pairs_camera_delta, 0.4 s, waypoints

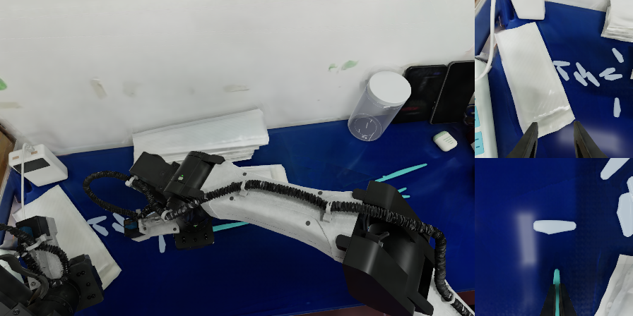R -94 148 649, -17 50 85, -20 -86 46, 4. L -266 176 533, -23 -15 96, 93 -33 17, 36. Camera 670, 0 -47 -88

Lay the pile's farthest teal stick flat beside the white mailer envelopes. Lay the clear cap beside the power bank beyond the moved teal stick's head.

R: position x=+0 y=+10 z=+10 rotation rx=-0.3 ry=+0.3 rz=-0.3 grip=-4 | L: rotation rx=-0.1 ry=+0.1 rz=-0.1 grip=-1
